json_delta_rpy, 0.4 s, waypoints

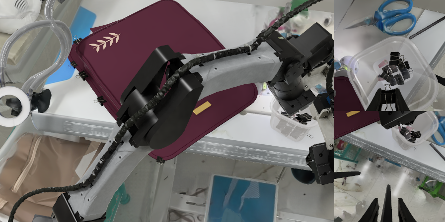R 184 -188 164, 45 20 -87, 39 -92 0, 29. L 365 -161 98, 31 -34 -89, -83 -56 -7, 20. Camera -211 28 821, 57 10 -82, 17 -99 0

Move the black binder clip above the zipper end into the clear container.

{"right": {"position": {"x": -2.0, "y": -1.5, "z": 0.8}, "rotation": {"roll": 0.1, "pitch": -0.1, "yaw": -0.3}, "grip": 0.32}, "left": {"position": {"x": 1.8, "y": -13.8, "z": 7.3}, "rotation": {"roll": -3.8, "pitch": -0.4, "yaw": -2.8}, "grip": 0.15}}
